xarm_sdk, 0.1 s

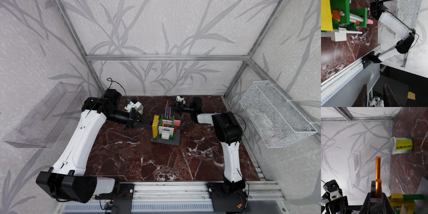R 484 -16 161, 18 98 -1, -2 -1 -100, 16. L 236 127 331, -1 -87 -49, -1 -49 87, 23. Camera -51 61 800, 64 -1 -77, -1 -100 0
right.set_servo_cartesian([483.6, -15.8, 161.0, -90.5, 1.0, -10.6])
right.set_gripper_position(143)
left.set_servo_cartesian([236.4, 127.4, 330.5, 119.3, -0.2, -0.5])
left.set_gripper_position(209)

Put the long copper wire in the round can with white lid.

right.set_servo_cartesian([484.8, -27.3, 207.8, -90.3, 0.6, -10.5])
right.set_gripper_position(0)
left.set_servo_cartesian([236.5, 127.4, 330.3, 119.3, -0.2, -0.5])
left.set_gripper_position(203)
